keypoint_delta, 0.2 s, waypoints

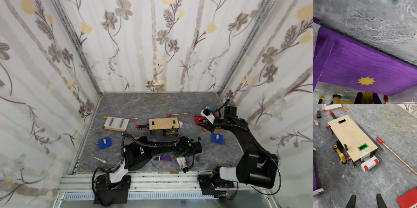R 295 717 438, -72 57 40, 49 -1 87, 24. L 121 838 285, -15 94 29, -90 -1 -43, 13. Camera 893, 1 77 64, 100 -1 0

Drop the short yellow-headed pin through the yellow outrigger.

R500500500502500504498501496 L497478499515502505493501495
